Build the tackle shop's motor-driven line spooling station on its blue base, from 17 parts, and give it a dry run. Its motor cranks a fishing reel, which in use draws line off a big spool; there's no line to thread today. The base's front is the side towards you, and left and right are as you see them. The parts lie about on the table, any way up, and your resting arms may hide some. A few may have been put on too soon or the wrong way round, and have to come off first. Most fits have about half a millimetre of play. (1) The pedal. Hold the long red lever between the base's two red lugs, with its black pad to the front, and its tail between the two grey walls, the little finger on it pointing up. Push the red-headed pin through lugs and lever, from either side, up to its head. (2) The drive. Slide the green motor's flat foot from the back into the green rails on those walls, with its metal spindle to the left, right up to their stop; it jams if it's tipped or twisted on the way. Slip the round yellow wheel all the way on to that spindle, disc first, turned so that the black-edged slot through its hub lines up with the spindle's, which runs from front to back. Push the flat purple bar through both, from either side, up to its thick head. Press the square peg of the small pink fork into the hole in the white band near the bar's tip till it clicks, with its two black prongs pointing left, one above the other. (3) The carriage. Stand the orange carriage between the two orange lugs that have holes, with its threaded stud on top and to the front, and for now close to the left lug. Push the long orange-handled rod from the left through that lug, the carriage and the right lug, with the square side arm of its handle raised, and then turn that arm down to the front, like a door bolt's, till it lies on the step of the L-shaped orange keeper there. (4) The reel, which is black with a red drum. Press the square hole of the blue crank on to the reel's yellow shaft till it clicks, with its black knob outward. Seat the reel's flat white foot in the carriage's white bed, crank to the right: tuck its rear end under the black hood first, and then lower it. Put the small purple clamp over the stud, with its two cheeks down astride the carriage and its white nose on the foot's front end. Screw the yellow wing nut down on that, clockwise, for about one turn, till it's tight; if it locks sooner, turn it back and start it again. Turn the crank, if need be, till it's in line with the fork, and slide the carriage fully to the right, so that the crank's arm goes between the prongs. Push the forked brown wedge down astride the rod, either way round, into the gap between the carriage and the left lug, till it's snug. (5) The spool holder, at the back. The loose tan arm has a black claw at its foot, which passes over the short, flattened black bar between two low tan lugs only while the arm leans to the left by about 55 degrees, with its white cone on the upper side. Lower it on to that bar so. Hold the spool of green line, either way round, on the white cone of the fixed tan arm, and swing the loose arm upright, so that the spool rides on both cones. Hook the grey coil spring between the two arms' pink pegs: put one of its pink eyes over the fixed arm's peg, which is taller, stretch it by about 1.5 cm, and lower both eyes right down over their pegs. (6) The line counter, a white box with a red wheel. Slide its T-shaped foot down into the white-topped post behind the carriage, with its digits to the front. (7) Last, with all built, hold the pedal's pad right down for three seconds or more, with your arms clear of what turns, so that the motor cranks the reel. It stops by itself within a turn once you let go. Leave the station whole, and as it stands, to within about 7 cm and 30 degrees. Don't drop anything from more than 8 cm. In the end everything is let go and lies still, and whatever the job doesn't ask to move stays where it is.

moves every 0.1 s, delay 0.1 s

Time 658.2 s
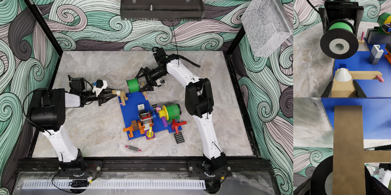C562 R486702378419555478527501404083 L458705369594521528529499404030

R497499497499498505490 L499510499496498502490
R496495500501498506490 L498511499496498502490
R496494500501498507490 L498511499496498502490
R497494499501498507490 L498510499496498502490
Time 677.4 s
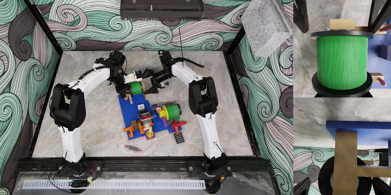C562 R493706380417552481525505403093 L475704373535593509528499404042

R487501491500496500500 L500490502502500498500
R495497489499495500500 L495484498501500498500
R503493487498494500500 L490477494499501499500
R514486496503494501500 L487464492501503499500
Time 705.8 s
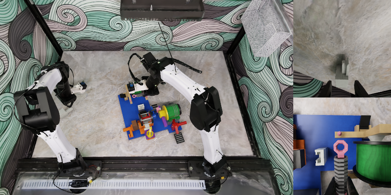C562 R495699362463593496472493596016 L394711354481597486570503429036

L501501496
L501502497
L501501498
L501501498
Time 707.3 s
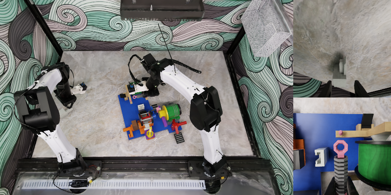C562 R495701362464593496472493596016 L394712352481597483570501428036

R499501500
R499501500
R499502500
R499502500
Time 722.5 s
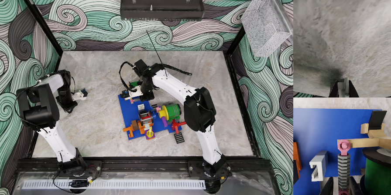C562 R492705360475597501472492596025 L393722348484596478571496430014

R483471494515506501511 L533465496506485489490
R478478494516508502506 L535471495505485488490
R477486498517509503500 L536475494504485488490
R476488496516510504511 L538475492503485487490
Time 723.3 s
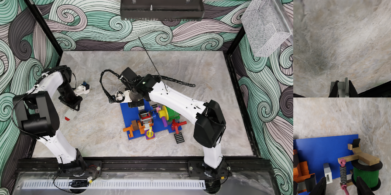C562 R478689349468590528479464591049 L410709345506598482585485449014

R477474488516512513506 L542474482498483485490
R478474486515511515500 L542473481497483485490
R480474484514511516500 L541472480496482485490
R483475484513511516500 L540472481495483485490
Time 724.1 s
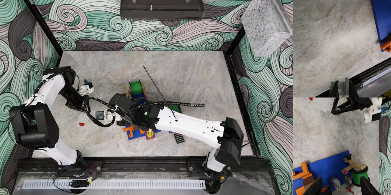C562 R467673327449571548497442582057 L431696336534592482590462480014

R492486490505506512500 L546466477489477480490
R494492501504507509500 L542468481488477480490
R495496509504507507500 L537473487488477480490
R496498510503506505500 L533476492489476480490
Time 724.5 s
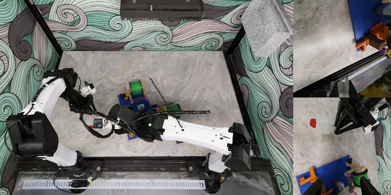C562 R466669322445567550500441581057 L440691331548586483587451498014

R496499510503506505500 L529480498490476480490
R496498509503505505500 L526483505492476480490
R496499507503504504500 L523484511493476480490
R497499505502503503500 L520485514493476480490
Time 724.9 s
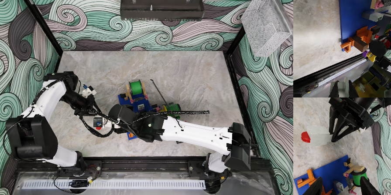C562 R466670323445565553505439579057 L447689330564576486576440525014

R497498503 L518484515493476480490
R498500502 L517483515492477479490
R499502500 L516481515492477478490
R500503500 L515480515491478477490
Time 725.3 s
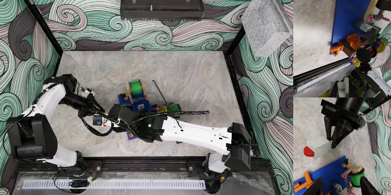C562 R465668324444562555508438578057 L449689333574567493563436543014

R500504499 L514479514491479476490
R500503499 L513477514491480476490
R500503499 L511476513490481475490
R500503500 L510475513490482475490
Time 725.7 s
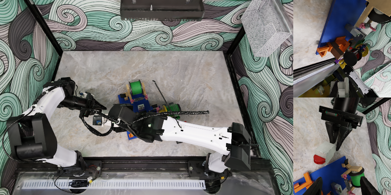C562 R465668324444562555508438578057 L452689336584554502540434564014

R500503500 L508475511491483476490
R500503499 L507476510491485476490
R500503499 L505478507493488479490
R500503499 L504478506496490482490
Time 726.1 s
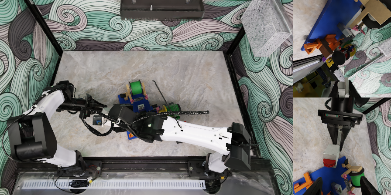C562 R465668324444562555508438578057 L453688338590543509523438575014

R500503500 L504480504498493485490
R500503500 L504480503500496488490
R500503500 L504479503502497490490
R500502499 L504480503503497491490
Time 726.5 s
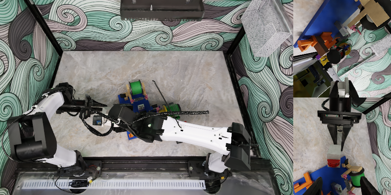C562 R465668324444562555508438578057 L453687338592538511515440579014

L504480503503498491490
L503483502503498492490
L503487502502499493490
L502491501501499495490
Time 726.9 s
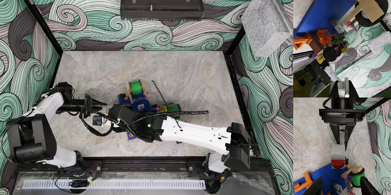C562 R465669324445563555508438578057 L453684339594532514510438578014

L501494500
L501497500
hold
hold
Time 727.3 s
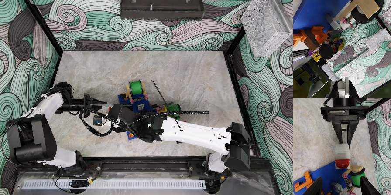C562 R465669324445563555508438578057 L454682339594529515507437578014

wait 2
R498500503500499500500
R496501506501498501500
R495503507501497501500
R495502510502498502500
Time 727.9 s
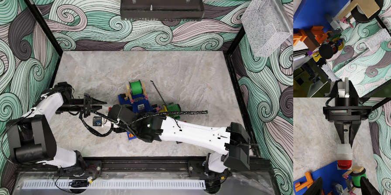C562 R465670324445564554506439579057 L454682339594529515507437578014

R491505514502499503500
R487509516502500503500
R484513517501500503500
R484512517
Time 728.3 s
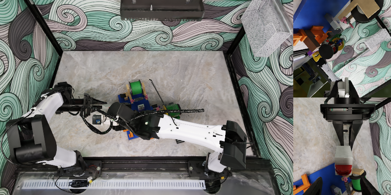C562 R463673327445564553505438579057 L454682339594529515507438578014

R487503513501500504500
R488498512502500505500
R488494511502500505500
R489494511503500505500
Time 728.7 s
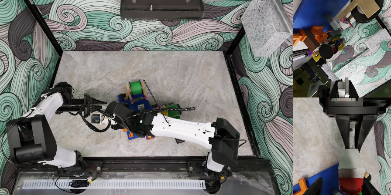C562 R460679330446565553504439579057 L454682339594529515507437578014

R489494511502500505500
R489492511502500505500
R489491511502500505500
R489490511503501505500
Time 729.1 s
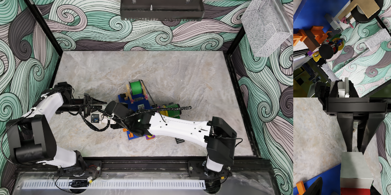C562 R459682331446566552503440580057 L454682339594529515507437578014

R489489510503501505500
R490488509503501506500
R491488509503501505500
R492487509502501505500
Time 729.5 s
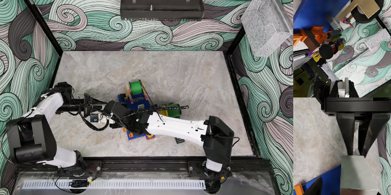C562 R458683332446566552503439580057 L454682339594529515507437578014

R493487508502501505500
R493486508502501505500
R494486507502500505500
R494487507502500505500
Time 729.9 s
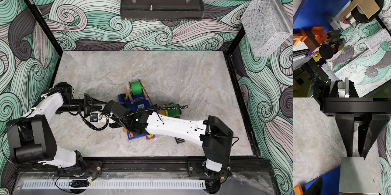C562 R458683333446566553503439579057 L454682339594529515507437578014

R495488506502500504500
R496491503502500503500
R497494501
R499498500
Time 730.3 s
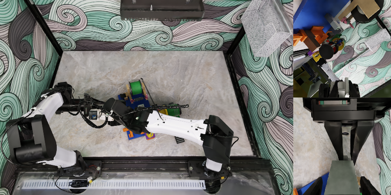C562 R456680334444563554506438578057 L454682339594529515507437578014

hold
hold
R500500499500500500460
R500501499500500500460
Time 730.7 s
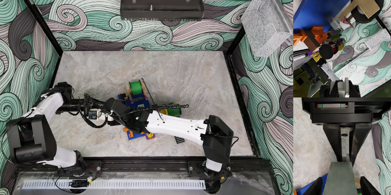C562 R456680334444563554506438578048 L454682339594529515507437578014

R500501499500500500462
R500500499500500500473
R500500499500500500473
R500500499500500500473
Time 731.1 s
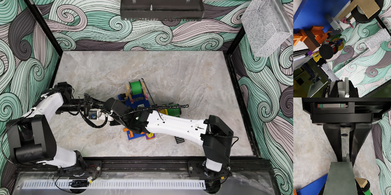C562 R456680334444563554506438578028 L454682339594529515507437578014

L500500500500500500516
L500500500500500500516
L500500500500500500514
hold
hold
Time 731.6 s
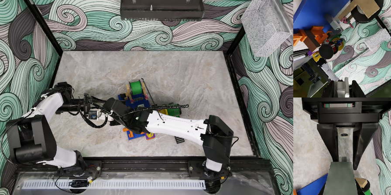C562 R456680334444563554506438578028 L454682339594529515507437578028

hold
L498499497
L496498494499501500500
L491496492499502500500
L487494491
R505505502498499495490 L484495495501502501500
R510509503496498490490 L485497496502502502500
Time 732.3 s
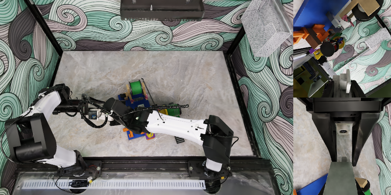C562 R456680334444563554506438578028 L451681337594529514508437578028

R514513504495497486490 L485499498502502503500
R517516506493497483490 L485499499502502503500
R523518509491496479490 L486500497505504508500
R529518512488495476490 L487500494507506512500
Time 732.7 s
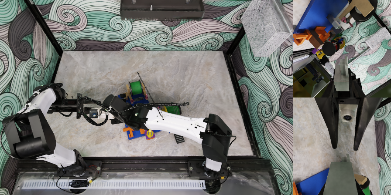C562 R459681336449569551499440580028 L447680337594532515510434575028

R535516512486494474490 L489501494512507516500
R540515511484494474490 L491499495516507518500
R544518505482494474490 L491498497518507519500
R546520500480494474490 L490499500519506519500
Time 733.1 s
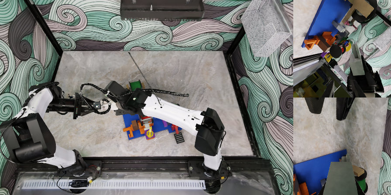C562 R465681344462582544487449585028 L444680335589543514523429566028

R550523496478494475490 L489499503519506520500
R551522494476494476490 L489499505519506520500
R553522491475494477490 L488497506519505521500
R552520490475495479490 L487496508520505521500
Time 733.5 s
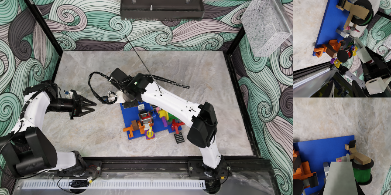C562 R478685349479594528477468592028 L441679335580557520541424551028

R549519487476495481490 L486495509520505522500
R545517485477496484490 L486495511520505522500
R538514485479497487490 L485495513520506523500
R532512485481497489490 L485495514520507523500
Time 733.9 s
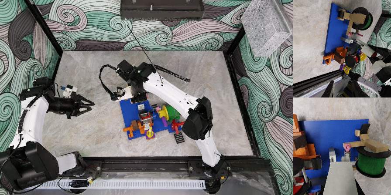C562 R487688351489598515473483595028 L439678335571566526555426538028

R526512486484498491490 L485495516519508524500
R523513486485499492490 L485494518519509524500
R517514486488499494490 L485493519519509524500
R512516487490499495490 L485492520518509524500
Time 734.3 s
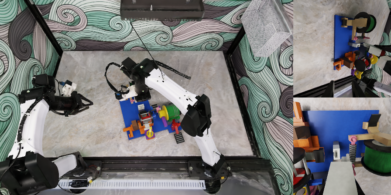C562 R492690352493599507473491596028 L437677336559574531571434523028

R510514487491498496490 L487493518515506519500
R511516486491498495490 L489492518514505516500
R512516485491499495490 L489491517513505514500
R514517484490499494490 L491489518513505514500
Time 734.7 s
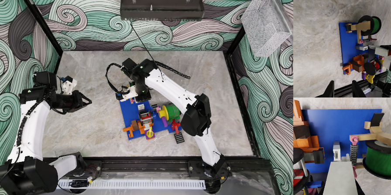C562 R492692352493600506472492596028 L435677339550580535582444513028

R513513484491499495490 L492489516512504511500
R512509485492499495490 L494487516512504510500
R511507486492499496490 L495486516512504510500
R511505486492499496490 L496487515511504508500
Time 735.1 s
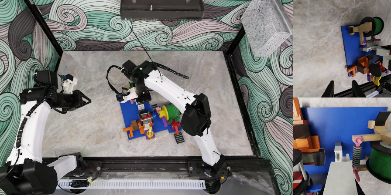C562 R492694351495600505472493596028 L434676340545582537586449508028

R512505485492499496490 L495488515510503507500
R512505485492499496490 L494489513509502505500
R512505486492499496490 L495489513509502505500
R510502489494500496490 L495489513508502504500
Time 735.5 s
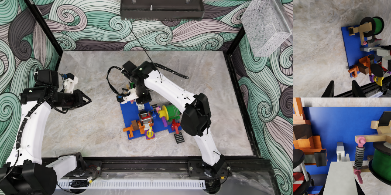C562 R493695350495600503471496596028 L434675340543582537587452505028

R507500493496500497490 L496490513508501504500
R505500496 L496491511507501503500
R502500499 L497495508504501502500
L499498504
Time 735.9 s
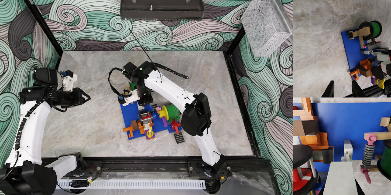C562 R495695347499600498471502596028 L433673343541581542589454500028

L500499502
R498499502
R498499502 L500502500
R498499502 L500502500
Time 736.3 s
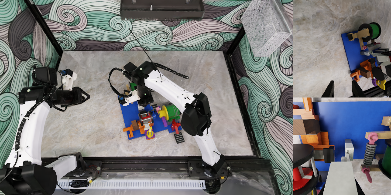C562 R496695347499600498471502596028 L433672344541580543589455499028

R498500502 L500502500
hold
hold
hold
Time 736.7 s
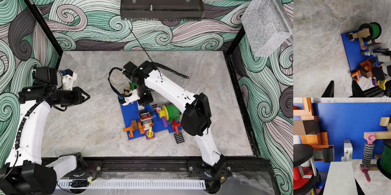C562 R495695348498600498471501596028 L433673344541581543589455500028

hold
hold
hold
hold
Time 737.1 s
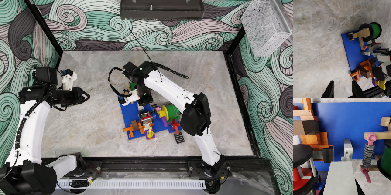C562 R495695348498600498471502596028 L433673344541581543589455500028

hold
R499501501
R498502501501500501490
R499504501
R499505501
R501506499
R504506498
R504505497
